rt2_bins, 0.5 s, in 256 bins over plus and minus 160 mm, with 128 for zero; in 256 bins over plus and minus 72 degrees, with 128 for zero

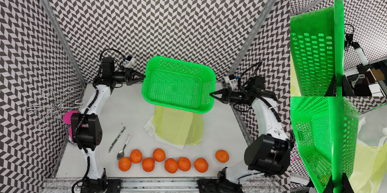R 377 -278 294, 50 75 -42, 24 -59 -77, 11. L 444 85 361, 1 -100 -4, -44 -4 90, 11. Camera -120 67 903, 63 1 -78, 0 -100 -1

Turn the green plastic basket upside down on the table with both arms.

0 148 125 150 106 81 139 245 123 131 120 126 76 128 245
